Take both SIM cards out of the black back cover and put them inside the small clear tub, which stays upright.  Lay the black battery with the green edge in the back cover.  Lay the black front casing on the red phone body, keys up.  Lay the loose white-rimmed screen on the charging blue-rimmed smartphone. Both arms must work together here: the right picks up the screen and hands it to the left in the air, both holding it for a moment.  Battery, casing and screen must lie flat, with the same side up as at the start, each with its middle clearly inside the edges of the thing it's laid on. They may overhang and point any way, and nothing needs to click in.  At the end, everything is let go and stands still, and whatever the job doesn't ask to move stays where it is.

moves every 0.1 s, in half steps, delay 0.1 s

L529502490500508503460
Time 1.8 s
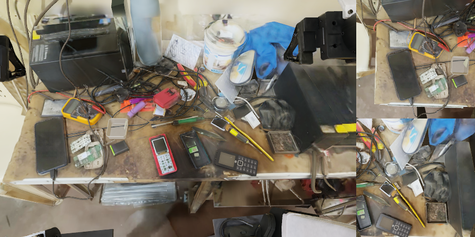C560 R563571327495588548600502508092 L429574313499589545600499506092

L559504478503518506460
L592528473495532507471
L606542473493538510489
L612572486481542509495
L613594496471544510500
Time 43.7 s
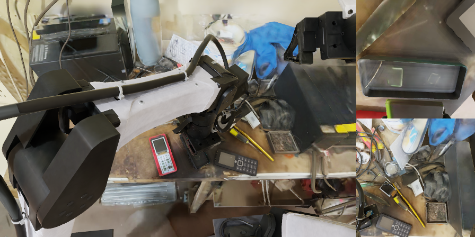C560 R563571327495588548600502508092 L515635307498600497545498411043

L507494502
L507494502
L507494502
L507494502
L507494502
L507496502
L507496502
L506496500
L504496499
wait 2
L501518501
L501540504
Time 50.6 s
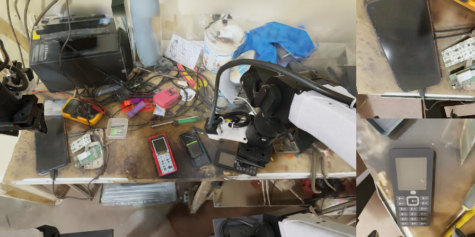C560 R546631302501600499532501595060 L422619308502600498600498509056

hold
hold
hold
R496522501
R490544501500498500500
R489560494496496498500
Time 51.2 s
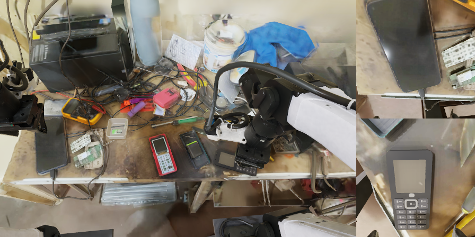C560 R546634302501600500531499595060 L422619308502600498600498509056

R489564491
R493552493
R497540494
R500520497
R500508497
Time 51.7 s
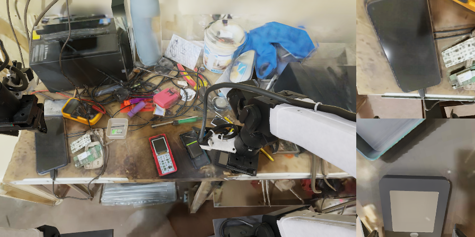C560 R544645302502600499527501596060 L422619308502600498600498509056

hold
hold
hold
R501502499500506500495
R501502499499504501495
R501500499499502501494
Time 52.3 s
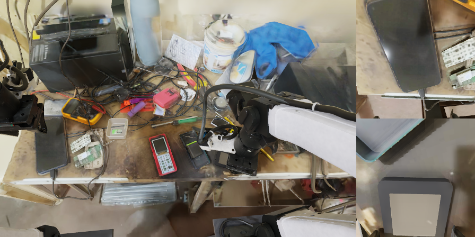C560 R544646301502600498528501596057 L422619308502600498600498509056

R500500500500502500494
R500500500500502500494
R501498501500502500494
R501500501500500500494
R501500501500500500494
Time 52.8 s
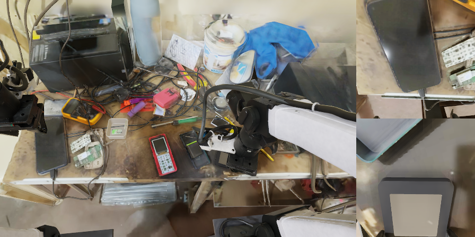C560 R544646301502600498529501596048 L422619308502600498600498509056

R500500500500498500495
R500500500500498500495
R495486515507498502507
R492474529514500503500
R492438529515500505500
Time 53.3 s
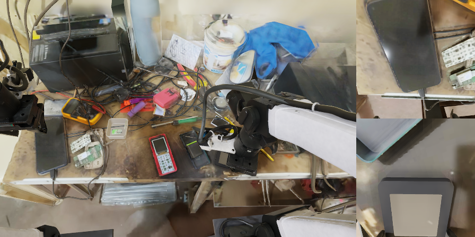C560 R544646301502600498529501596047 L422619308502600498600498509056

R492404529518500505500
R483394529518504505500
R476406524515508505500
R431444525508534506500
R388472532504558507500
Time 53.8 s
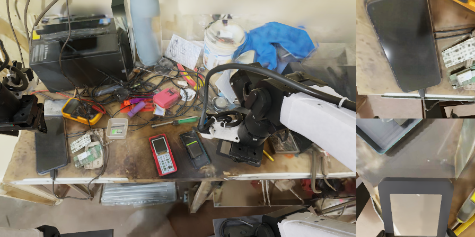C560 R541632304501600503531497595047 L422619308502600498600498509056

R353488529498584510500
R342492523495604510500
R339486520498614507500
R342484515497620506500
R364490511498610504500
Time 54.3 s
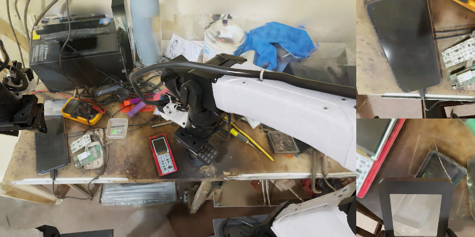C560 R511631308501600500568500573047 L422619308502600498600498509056

R381496512500600506500
R432530503499572501500
R473562492496548498500
R496562490496528498500
R503552486494514497500
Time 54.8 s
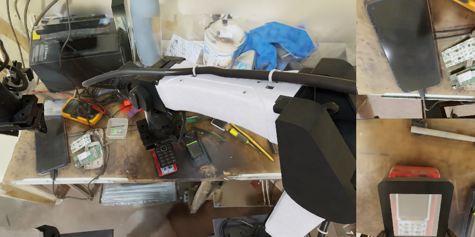C560 R494637310500600499594500535047 L422619308502600498600498509056

R498526491497508500500
R497510494
R497504494
R497502494
R496502496
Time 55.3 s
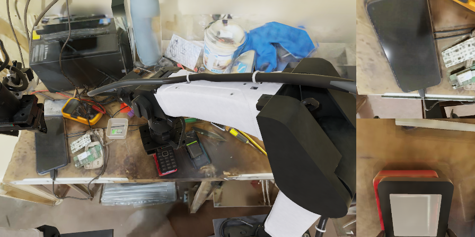C560 R495641309501600498595499530047 L422619308502600498600498509056

R496502496
R496502496
R496502496
hold
hold
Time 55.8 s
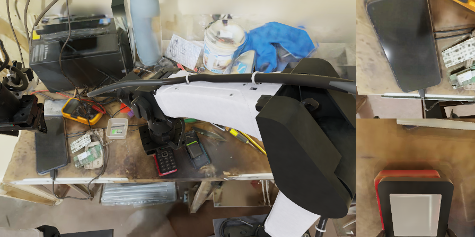C560 R495642309501600498595499530047 L422619308502600498600498509056

hold
hold
R490484509503500506518
R481468518507500510518
R481432518511500512510
R481396518512500513500
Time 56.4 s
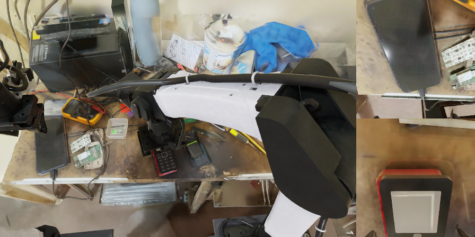C560 R494641309500600498595500530064 L422619308502600498600498509056

R497380527512508513500
R511378539515516513500
R558410536517536504495
R599440534519554497495
R626442542524574494500
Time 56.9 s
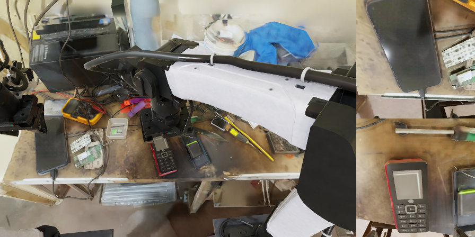C560 R498626312498600501598502520061 L422619308502600498600498509056

R641438553530588491500
R635412577543596496500
R631394589551598499500
R620404580547588498500
R609416568540578496500
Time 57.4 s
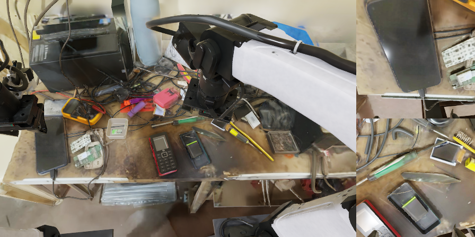C560 R523614324504598518594502465060 L422619308502600498600498509056

R579484536520552490500
R553542516506532486500
R521544499499512487500
R507524493499502490500
R503500500505500493500
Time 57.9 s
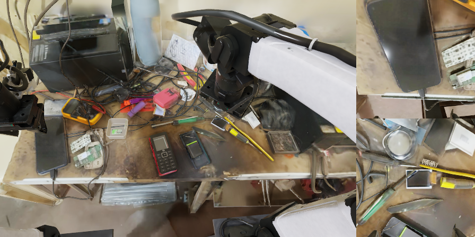C560 R533617328513597521581502442060 L422619308502600498600498509056

R506492503506500495500
R511490503505502493500
R513490505505502493500
R511490506506502495500
R513490505505500493500
R510492505506500495500
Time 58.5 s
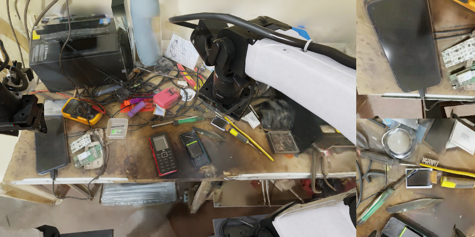C560 R533617328514597521581501442060 L422619308502600498600498509056

R506492503
R504492502
R501494501
R500494500
R499496499
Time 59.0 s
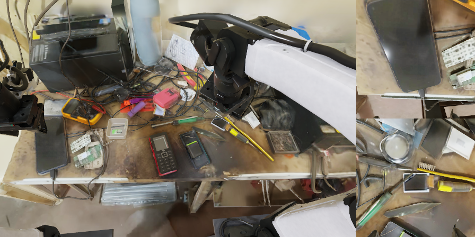C560 R534617329517596523581500442060 L422619308502600498600498509056

R499496499
hold
hold
hold
hold
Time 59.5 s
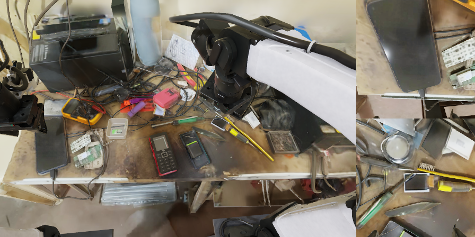C560 R534616329516596524581500442060 L422619308502600498600498509056

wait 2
R506510521488500516495
R514522542476498533495
R517568525459496538500
R509610495448490535500
R487608480458488525500
R474592478474488516500
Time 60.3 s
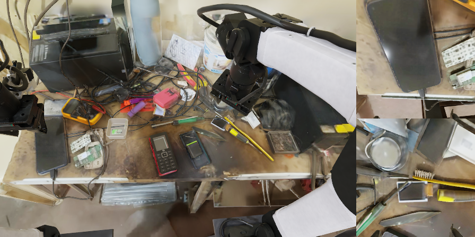C560 R539627332504600506580501440055 L422619308502600498600498509056

R475552488487492509500
R485528489490496507500
R489520491491498505500
R490518493491498505500
R490518493493498504500
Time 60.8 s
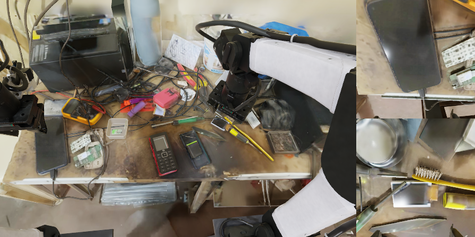C560 R538633331500600501581501442055 L422619308502600498600498509056

R492516494493498504500
R493514495493498504500
R496510496
R499504499
hold
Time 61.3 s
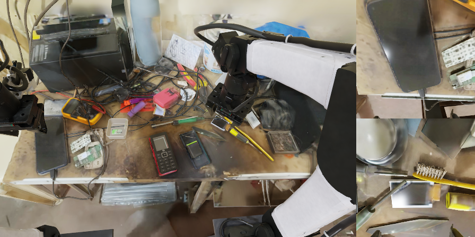C560 R537636330499600498582500442055 L422619308502600498600498509056

hold
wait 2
R500518500
R500534500
R499548496
R500550494
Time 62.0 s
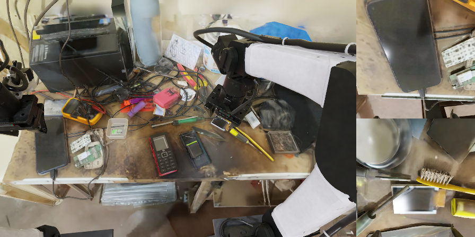C560 R536639330498600499582501443055 L422619308502600498600498509056

R500540494
R499532496
R500518497
R499508499
hold
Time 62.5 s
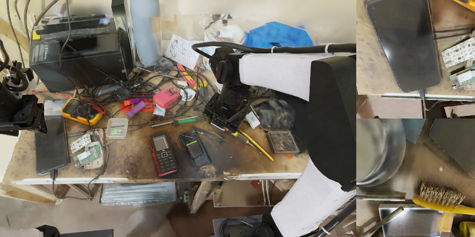C560 R536646330498600498582500443055 L422619308502600498600498509056

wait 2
R499504499
R500508497
R500508497500500500495
R499508496500500500495
R499508496500500500494
R499506496500500500494
R499506496500500500494
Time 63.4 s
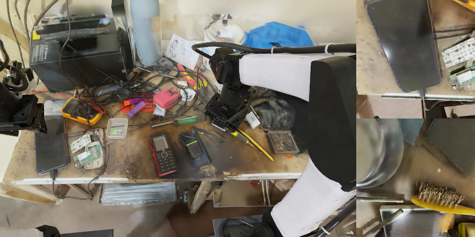C560 R537646330499600498582500443048 L422619308502600498600498509056

R496506496500500500494
R496506496499500501495
R496506496499500501495
R497504497499500501507
R496500498
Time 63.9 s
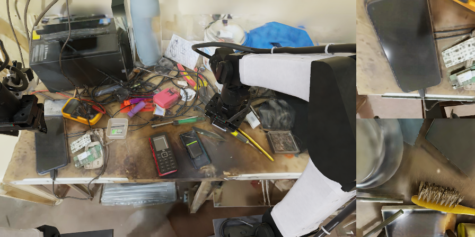C560 R537646330499600498582500443046 L422619308502600498600498509056

R496500498
R496500498
R496500498
R496500498
R496500498
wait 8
R493490495504500502500
R489480491507500502500
R488480484506500503500
R491482481506502503500
R500490489503504500500
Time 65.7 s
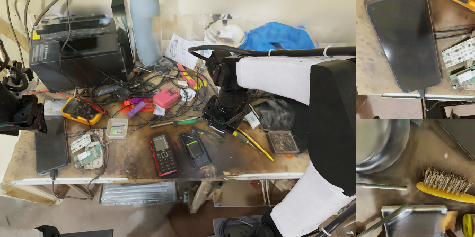C560 R535646328499600498583500445046 L422619308502600498600498509056

R503500492499504499500
R506500497
R506500497
R506500497
R506500497
R506500497
R506500497
R506500497
R506500497
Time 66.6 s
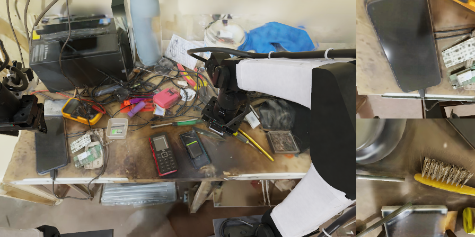C560 R534646327498600498583500444046 L422619308502600498600498509056

R506500497
R506500497
R506500497
R506500497
R504500499
R500484511508502500500
R495470527514500503500
R495460529510500502500
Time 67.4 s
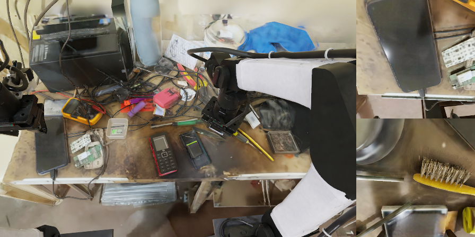C560 R534646327498600498582500443046 L422619308502600498600498509056

R493450531507500502500
R507444543510500502500
R521448549511500503500
R531460534513500502500
R533470521515496502500
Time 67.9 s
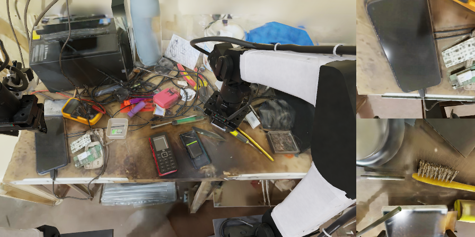C560 R536642329498600496581499441046 L422619308502600498600498509056

R511486509510492502500
R493500498503492500500
R487500507503492500500
R491496511504494499500
R495496513506494500500
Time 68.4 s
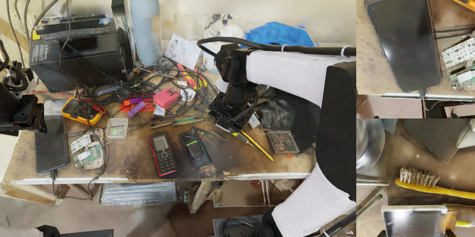C560 R538642327498600496581499441046 L422619308502600498600498509056

R495494513506496500500
R497494511506496500500
R497494511504496499500
R497494511
R498494510
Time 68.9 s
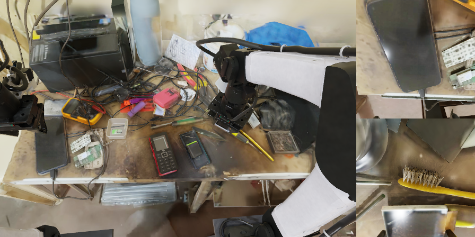C560 R538642327498600496581499442046 L422619308502600498600498509056

R500494511
R500494511
R501494510
R501496510
R503498506
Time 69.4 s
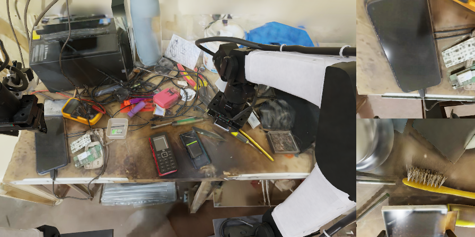C560 R538642328498600497582500443046 L422619308502600498600498509056

R501498504
hold
hold
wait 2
R504480469501492501500
R508460438504486502500
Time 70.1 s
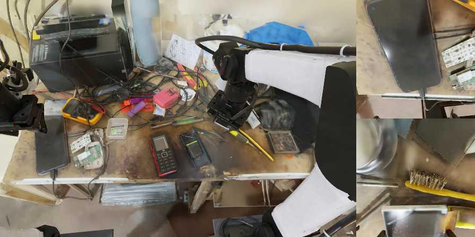C560 R538641329499600498582500443046 L422619308502600498600498509056

R515462413508452503500
R518474407511420503500
R526496392501396499500
R529506378493384495500
R521530410492408497500
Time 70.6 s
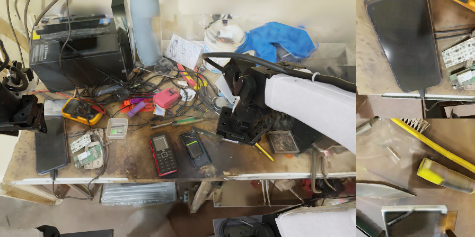C560 R541637313498600501597502477046 L422619308502600498600498509056

R511554447493434498500
R504558472494466500500
R505548473493486498500
R505530476493494498500
R505518479494498500500
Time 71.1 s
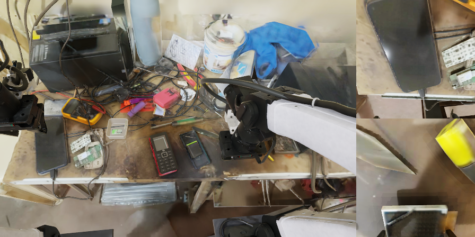C560 R542644306499600500600501510046 L422619308502600498600498509056

R504514480
R504512480
R504510480
R502510482
R502508487
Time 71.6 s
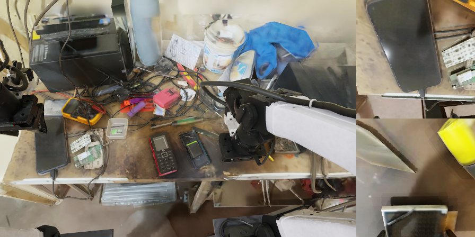C560 R542645304500600499599500510046 L422619308502600498600498509056

R499502493
R499500496
hold
hold
hold
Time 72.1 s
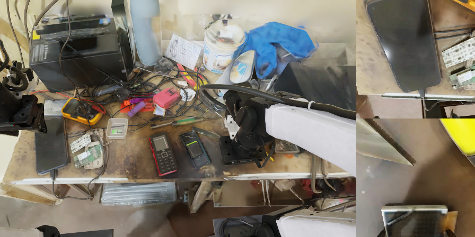C560 R543646303500600497599500510046 L422619308502600498600498509056

hold
hold
hold
hold
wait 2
R500500500500500500514
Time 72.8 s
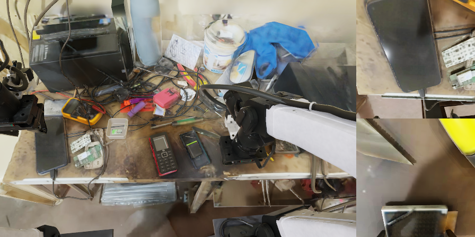C560 R543646303500600498599500510046 L422619308502600498600498509056

R500500500500500500511
R500500500500500500505
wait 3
R495488515506500503500
R490474531511500503500
R490440531513500505500
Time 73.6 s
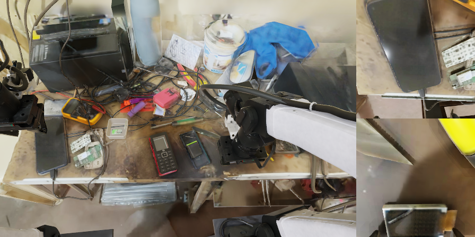C560 R543645303500600498599500510057 L422619308502600498600498509056

R490408528514500503500
R502406526513516505500
R512420527513532505500
R513456520500566503495
R513480518493592501495
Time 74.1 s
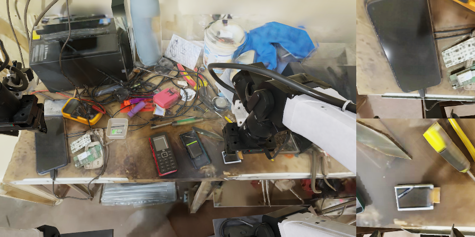C560 R543632306498600504600501503056 L422619308502600498600498509056

R509486519493612504494
R511486517496622504495
R510478520498628504500
R509476522498630504500
R509476522498632504500
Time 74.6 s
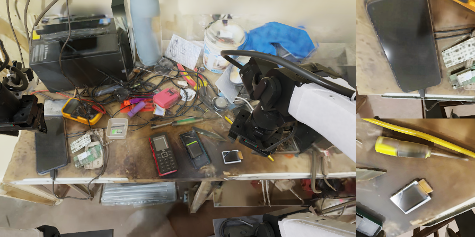C560 R546629308498600502582503442048 L422619308502600498600498509056

R509478522498632504500
R509482519498620504500
R509486519497610503500
R501520504494574500500
R492552491493542498500
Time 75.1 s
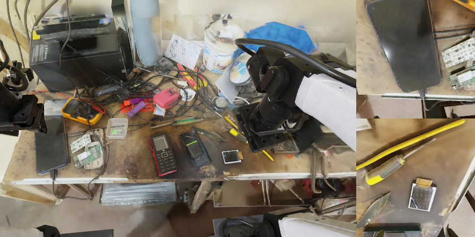C560 R548626309497600503525504403048 L422619308502600498600498509056

R494550484490522498500
R498532483489512497500
R500512497494508497500
R500510500496506498500
R500510500496506498500
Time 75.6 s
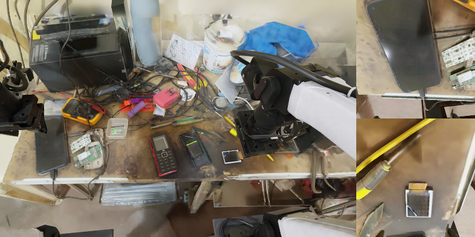C560 R548631307497600502513502401048 L422619308502600498600498509056

R501510499496504498500
R501508499
R501504499
hold
hold
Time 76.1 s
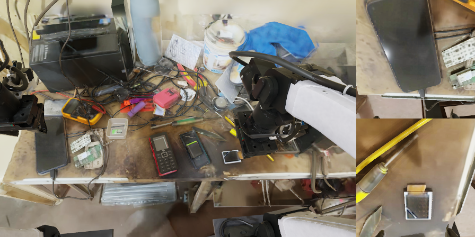C560 R548632307497600500511500401048 L422619308502600498600498509056

hold
R501524499499498499500
R500546497499494499500
R502562490499494499500
R503564489499494499500
R503550489
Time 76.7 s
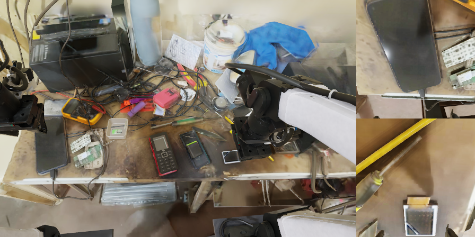C560 R547640308497600501511501401048 L422619308502600498600498509056

R503538492496498498500
R502520496
R501508499
hold
hold
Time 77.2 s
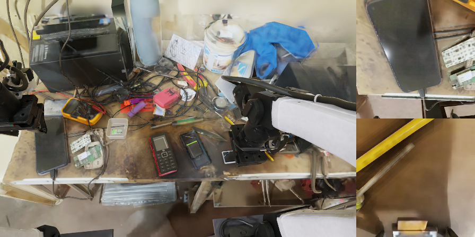C560 R548646306497600499511500401048 L422619308502600498600498509056

hold
R501504499
R502508496
R502508496500498500495
R502508496500498500495
R503508497500498500494
R501508499500498500494
R501508499501498499494
R501508499501498499494
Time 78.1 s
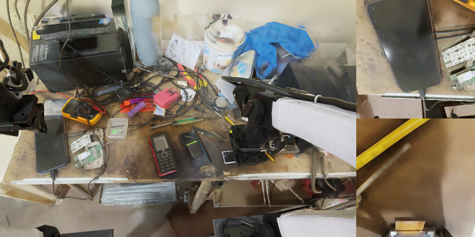C560 R548646306497600499511499401039 L422619308502600498600498509056

R501508499500498500494
R503508500500498500494
R503508500500498500495
R503508500500498500495
R498490515506498500507
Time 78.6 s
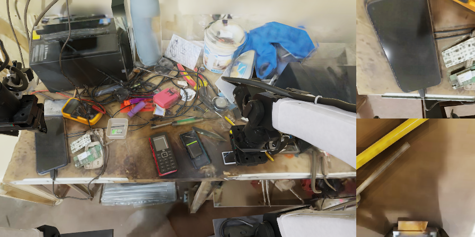C560 R548646306497600499511500401035 L422619308502600498600498509056

R494474532513498502500
R496436534515498502500 L535476520502484496500
R496400534517498504500 L569452537503466492500
R487382531517498506500 L614438556504436483500
R478384529517498509500 L643440561502410476500
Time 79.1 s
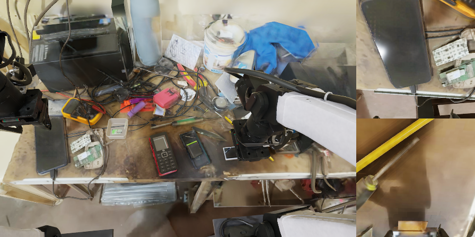C560 R547639308497600502511502401035 L428615310503600498599497516056

R446412542511498515500 L660448556497392467500
R417434557505500520500 L668450552495382462500
R382442584507502529500 L672446560495376459500
R361442597510504534500 L674442563495374456500
R351434598513506537500 L674440560492374453500
